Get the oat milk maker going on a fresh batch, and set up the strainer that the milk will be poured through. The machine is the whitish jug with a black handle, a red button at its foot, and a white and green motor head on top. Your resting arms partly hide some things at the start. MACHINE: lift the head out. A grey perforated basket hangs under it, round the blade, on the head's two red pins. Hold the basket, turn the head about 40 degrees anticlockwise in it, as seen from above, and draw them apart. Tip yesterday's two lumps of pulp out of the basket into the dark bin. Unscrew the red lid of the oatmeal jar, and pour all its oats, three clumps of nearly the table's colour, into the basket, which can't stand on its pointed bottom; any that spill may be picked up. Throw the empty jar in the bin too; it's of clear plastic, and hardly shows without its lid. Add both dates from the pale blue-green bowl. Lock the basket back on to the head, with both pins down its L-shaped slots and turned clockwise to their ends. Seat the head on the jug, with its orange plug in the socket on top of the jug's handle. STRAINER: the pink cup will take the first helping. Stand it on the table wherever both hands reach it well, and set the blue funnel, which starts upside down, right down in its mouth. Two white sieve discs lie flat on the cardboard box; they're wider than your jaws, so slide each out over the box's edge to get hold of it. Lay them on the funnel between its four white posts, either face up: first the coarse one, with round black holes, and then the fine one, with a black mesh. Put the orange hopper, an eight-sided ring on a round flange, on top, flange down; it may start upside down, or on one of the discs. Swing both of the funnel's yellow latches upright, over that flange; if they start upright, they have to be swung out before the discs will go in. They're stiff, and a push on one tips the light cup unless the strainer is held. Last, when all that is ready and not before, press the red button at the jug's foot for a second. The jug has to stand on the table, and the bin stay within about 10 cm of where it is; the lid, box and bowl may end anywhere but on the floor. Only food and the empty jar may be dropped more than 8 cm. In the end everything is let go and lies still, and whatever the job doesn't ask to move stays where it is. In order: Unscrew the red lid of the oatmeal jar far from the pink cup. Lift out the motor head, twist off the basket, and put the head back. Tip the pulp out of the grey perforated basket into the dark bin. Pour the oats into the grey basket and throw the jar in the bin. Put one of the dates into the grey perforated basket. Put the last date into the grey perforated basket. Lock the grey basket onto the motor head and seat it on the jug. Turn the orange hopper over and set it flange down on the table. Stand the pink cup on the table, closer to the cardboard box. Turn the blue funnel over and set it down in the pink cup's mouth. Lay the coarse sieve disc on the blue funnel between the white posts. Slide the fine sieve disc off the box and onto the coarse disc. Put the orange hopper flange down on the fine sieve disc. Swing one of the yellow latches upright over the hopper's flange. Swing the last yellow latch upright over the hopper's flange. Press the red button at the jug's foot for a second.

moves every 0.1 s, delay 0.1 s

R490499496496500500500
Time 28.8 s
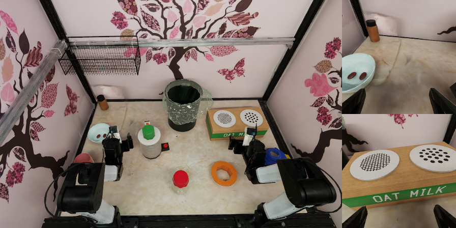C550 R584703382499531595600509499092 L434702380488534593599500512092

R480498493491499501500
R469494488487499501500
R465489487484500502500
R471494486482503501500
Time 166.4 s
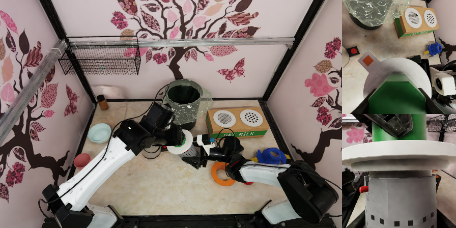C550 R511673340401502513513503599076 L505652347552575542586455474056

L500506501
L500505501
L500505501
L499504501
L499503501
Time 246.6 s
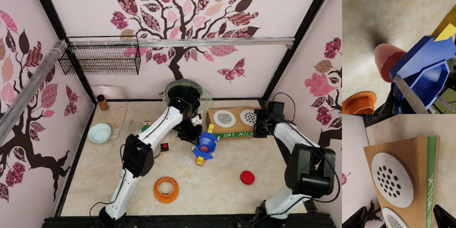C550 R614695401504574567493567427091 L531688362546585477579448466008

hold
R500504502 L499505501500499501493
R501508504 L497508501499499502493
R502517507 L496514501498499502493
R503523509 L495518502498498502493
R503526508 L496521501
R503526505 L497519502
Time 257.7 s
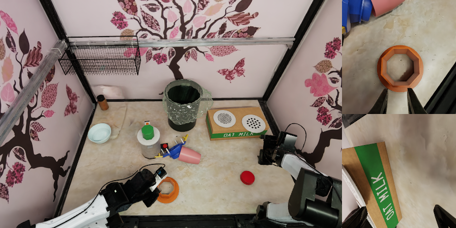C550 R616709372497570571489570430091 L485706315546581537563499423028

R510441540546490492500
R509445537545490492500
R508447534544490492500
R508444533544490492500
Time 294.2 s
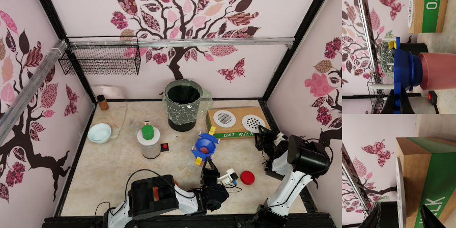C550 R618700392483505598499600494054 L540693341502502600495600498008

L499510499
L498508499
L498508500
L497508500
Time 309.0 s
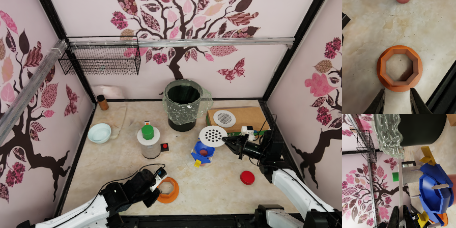C550 R556671361418517555512598488004 L485706315546581536563499422036

R486500491500493499497
R489501493500494499497
R492500495500496499497
R494501496500497500497
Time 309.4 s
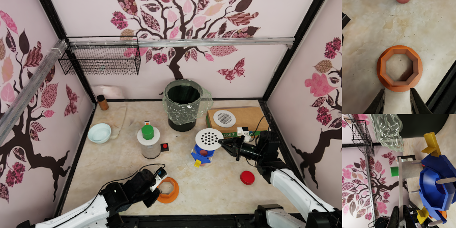C550 R552672358415518550514598488004 L485706315546581536563499422036

R494503497500497500497
R494505497
R494507497500497500497
R496505499
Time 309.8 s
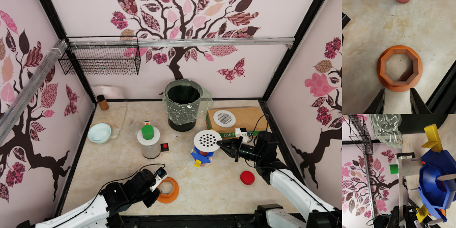C550 R550673357414519547515598488004 L485706315546581536563499422036

R498502501
R498500501
R498500501
hold
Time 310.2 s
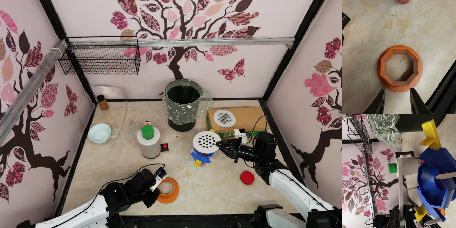C550 R549674357413519546515598487004 L485706315546581536563499422036

hold
hold
hold
hold
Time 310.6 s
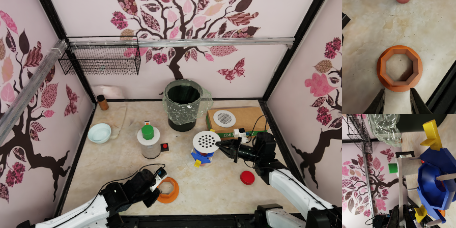C550 R549674357413519546515598488004 L485706315546581536563499422036

hold
hold
R501502499
R502505499
R504509499
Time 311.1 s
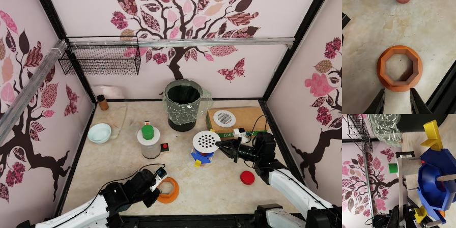C550 R549675357413519546515598489004 L485706315546581536563499422036

R505512499501499501497
R504512500
R502510501
R500506502503499501497
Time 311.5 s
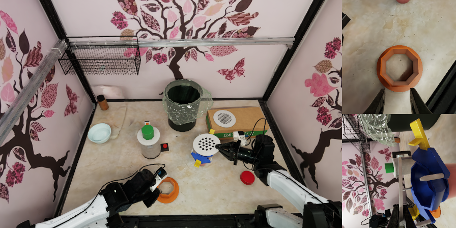C550 R550680356413519545515598487004 L485706315546581536563499422036

R498504503503499501497
R497505503
R497505502
R497506502502500502497
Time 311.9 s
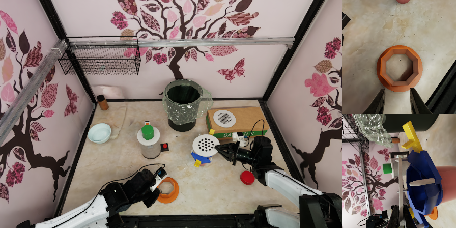C550 R550683357413519545515598489004 L485706315546581536563499422036

R498505502502500503497
R499505502503501505497
R500503502503501506497
R500499502503501505497
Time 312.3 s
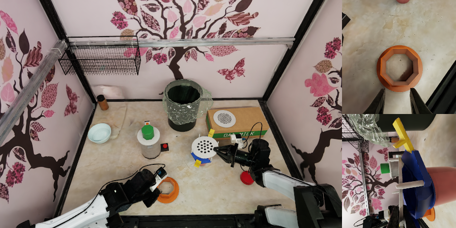C550 R549687357412516545513599490004 L485706315546581536563499422036

R500498502503500505497
R501500502502500506497
R501500502502500505497
R501499501501501505497
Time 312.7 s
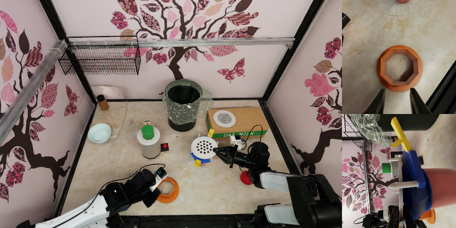C550 R549688357412511545510599494004 L485706315546581536563499422036

R501500501501501504497
R501499501500501504497
R501498502
R501497501
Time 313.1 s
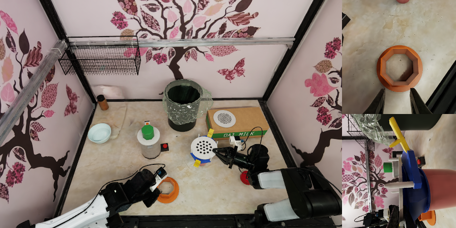C550 R549689357411508545507600496004 L485706315546581536563499422036

R502497502
R502498502
R502499502
R501499501
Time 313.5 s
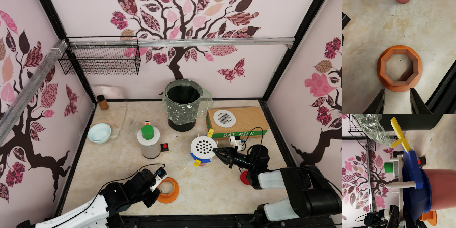C550 R549688357411507545506600496004 L485706315546581536563499422036

hold
hold
hold
hold
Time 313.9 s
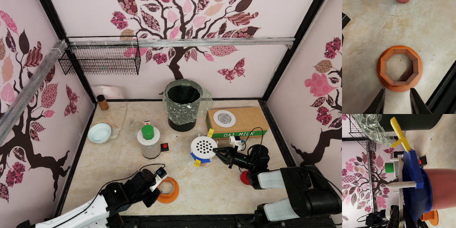C550 R549688357411507546505600494004 L485706315546581536563499422036

hold
hold
R501500501500500499514
R501500501500500499511
R500500501500500499508
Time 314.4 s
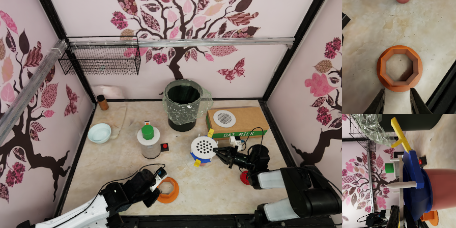C550 R549688357411507546505600494010 L485706315546581536563499422036

hold
hold
hold
hold
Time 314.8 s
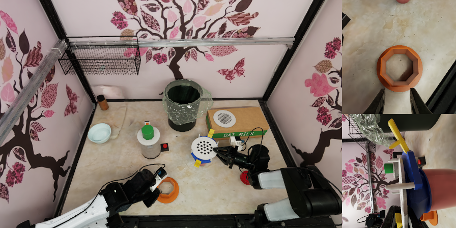C550 R549689357412508546505600493014 L485706315546581536563499422036

hold
R503498499
R507499497
R514499493
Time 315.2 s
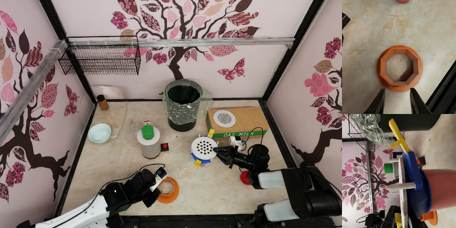C550 R550688357412508546506600494014 L485706315546581536563499422036

R518501489
R520504485
R519507482497498501500
R518510485495499500500
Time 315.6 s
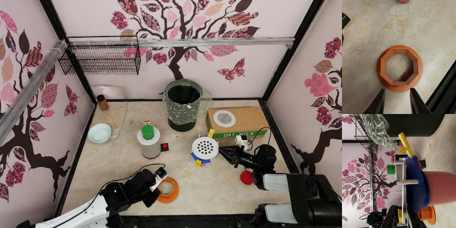C550 R556686356413506549506600498014 L485706315546581536563499422036

R517511489494501500500
R516512497491505499500
R516513506488509498500
R516513517485514497500
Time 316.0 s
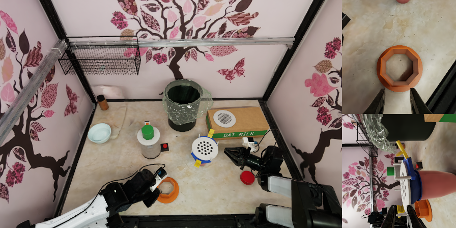C550 R562687355415508552506600495014 L485706315546581536563499422036

R517512528484519495500
R517513534483522494500
R517515536481524494500
R515515536480525494500
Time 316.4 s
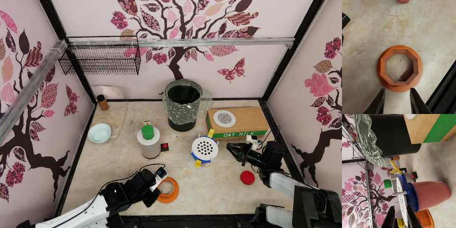C550 R567688363425518563510598483014 L485706315546581536563499422036

R515515536479527494500
R515516536479528493500
R516518535478528493500
R517520534478529493500
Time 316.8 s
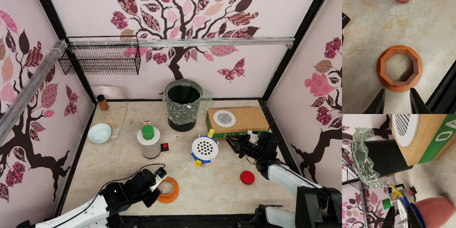C550 R568687375440532573512594468014 L485706315546581536563499422036

R517520533478530493500
R517520530478530493500
R517519529479530492500
R518519527480530492500
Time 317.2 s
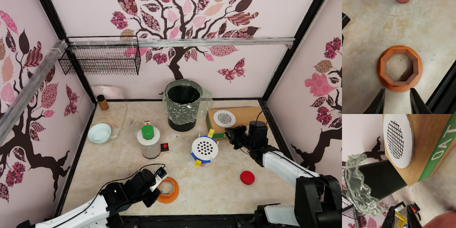C550 R570689386460549578510587451014 L485706315546581536563499422036

R517519523481529492500
R517520514484524493500
R516520510486521494500
R515519507487519494500
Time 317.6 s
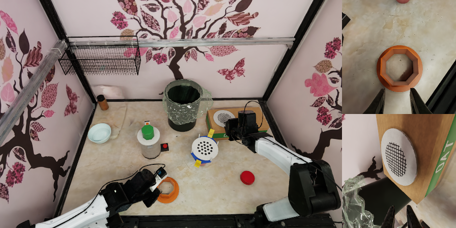C550 R572690394480561577504579439014 L485706315546581536563499422036

R512517508488518495500
R510515508490516495500
R510515504491514496500
R510516504491513496500
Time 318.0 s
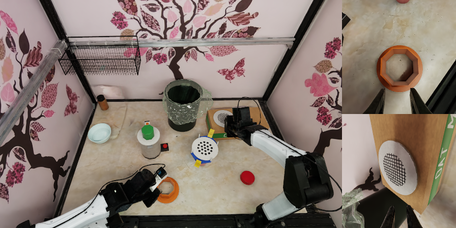C550 R574691398492567574499574433014 L485706315546581536563499422036

R509515504491513496500
R508514506492513496500
R507514503493511496500
R508514499494509497500
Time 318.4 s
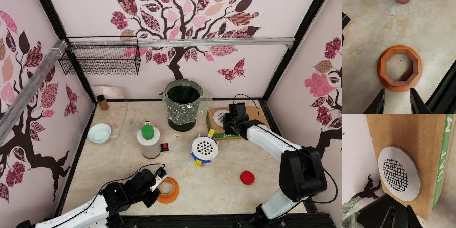C550 R574691400500571571496571430014 L485706315546581536563499422036

R508514497495507497500
R507513497496506498500
R506512498497505498500
R505512499497505498500
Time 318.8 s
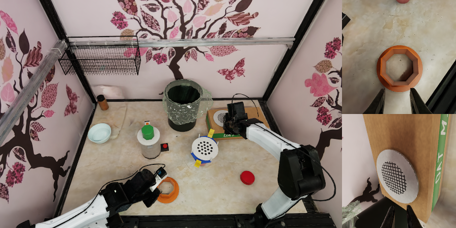C550 R575692400503572569494569428014 L485706315546581536563499422036

R504511499497504499500
R502508499498502499500
R501502499
hold
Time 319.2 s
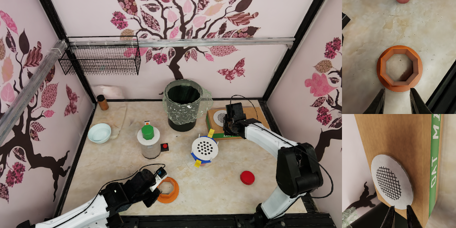C550 R577695400506574567493567427014 L485706315546581536563499422036

hold
hold
R500502500500500500540
R501506501500499500540
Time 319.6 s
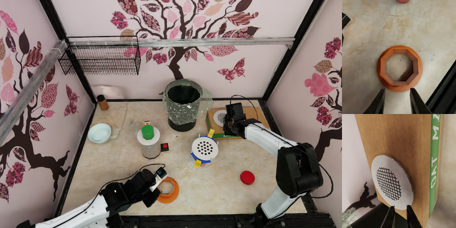C550 R577695400506574567493568427023 L485706315546581536563499422036

R501505501500499500540
R501505501500499500539
R501506500500499500530
R501506500500499500511
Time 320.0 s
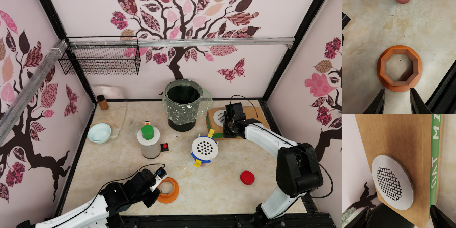C550 R577695400506574567493568427085 L485706315546581536563499422036

R500506500
R500506499
R500511500
R500515502
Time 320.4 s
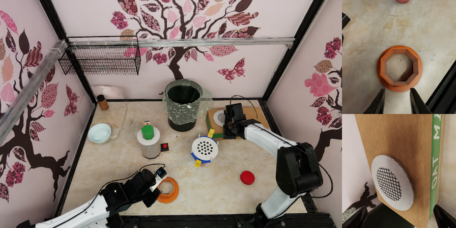C550 R577696400506573568493568427091 L485706315546581536563499422036

R499522504
R500524505
R500517504
R500513504
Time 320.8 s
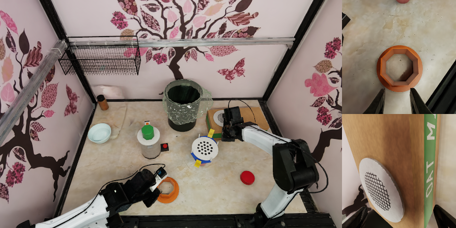C550 R577703400507575566493567426091 L485706315546581536563499422036

R500509505
R500508504
R500510503
R500509502
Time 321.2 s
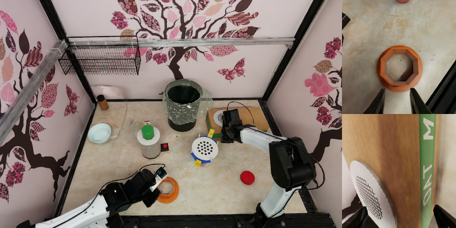C550 R577707401506574567493567426091 L485706315546581536563499422036

R500509502
R500508501
R500509501
R501511499
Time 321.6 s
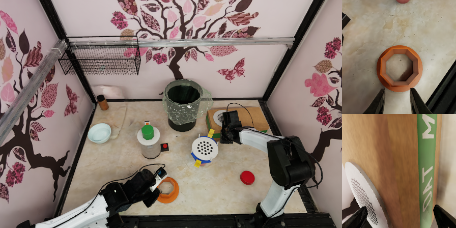C550 R576709401506573568493569427091 L485706315546581536563499422036

R501511498
R501511496
R502510495496499500500
R502511495496499500500
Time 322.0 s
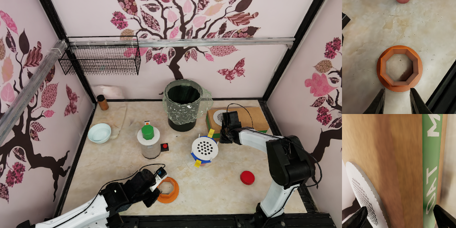C550 R576709402506571570493570429091 L485706315546581536563499422036

R502511495496499500500
R502511495496499500500
R502510495496499500500
R501511495496499500500
R501510495496499500500
R502510492496499500500
R502510490496499500500
R502511485496499500500
R502511480496499500500
R503511475495500500500
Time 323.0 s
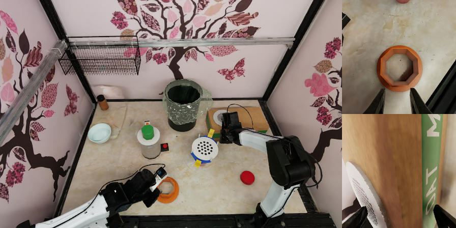C550 R576709402505570571493571430091 L485706315546581536563499422036

R503509472494500499500
R503509470493500499500
R503510470493500499500
R503510474493500499500
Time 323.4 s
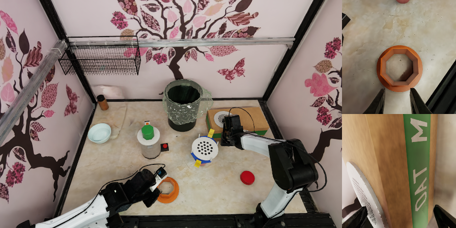C550 R577709398505569572493572431091 L485706315546581536563499422036

R502510476492500499500
R502510477492500499500
R502510475492500499500
R501510475493500499500
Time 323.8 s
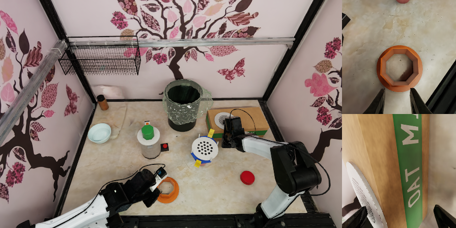C550 R577709396505569572493572431091 L485706315546581536563499422036

R501510476493501499500
R501510477493501499500
R501510479492501499500
R502510480492501500500
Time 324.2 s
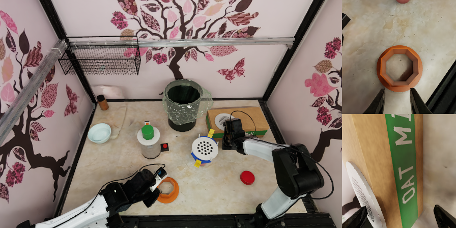C550 R577709393505569572493572431091 L485706315546581536563499422036

R502510482493501500500
R502510483493501500500
R502510483493501500500
R502510483492501500500
